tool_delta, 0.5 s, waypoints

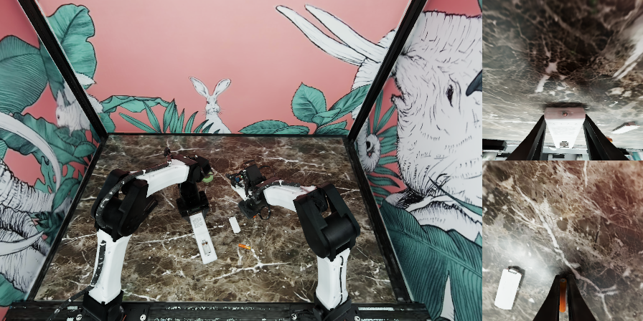R 34 866 476, -23 94 26, 75 0 66, 9. L -153 863 437, 9 97 -24, 93 1 37, 48. Camera 882, 1 77 63, 100 -1 0

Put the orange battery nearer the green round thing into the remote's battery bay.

R516466454496514506494 L502501502500502502489
